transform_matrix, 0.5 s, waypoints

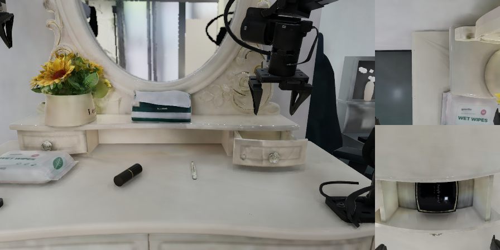R 192 -246 151, 26 -1 -97, -2 -100 1, 80. L 273 445 297, 44 0 -90, 1 -100 0, 92. Camera -414 -22 269, 97 -3 -25, -3 -100 1
right matrix: 0.967 -0.016 0.255 0.192 -0.014 -1.000 -0.011 -0.246 0.255 0.007 -0.967 0.151; gripper: 0.080
left matrix: 0.900 0.006 0.436 0.273 0.004 -1.000 0.005 0.445 0.436 -0.002 -0.900 0.297; gripper: 0.092

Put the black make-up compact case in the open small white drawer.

right matrix: 0.967 -0.022 0.253 0.194 -0.020 -1.000 -0.012 -0.244 0.253 0.006 -0.967 0.154; gripper: 0.082
left matrix: 0.899 0.005 0.437 0.273 0.004 -1.000 0.005 0.445 0.437 -0.002 -0.899 0.297
